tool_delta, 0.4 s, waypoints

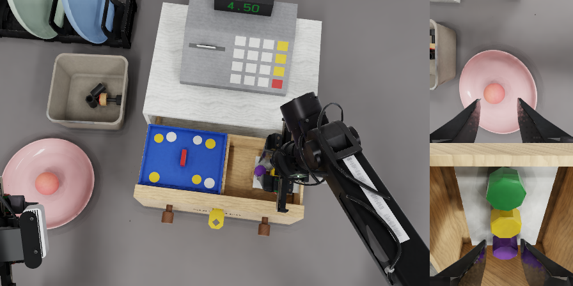R 105 788 170, -37 93 4, -13 -1 -99, 32. L -293 706 74, 20 90 40, 5 40 -92, 32. Camera 907, 2 96 28, 100 -2 0

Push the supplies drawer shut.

R493508449503508490501 L500500500500500500499
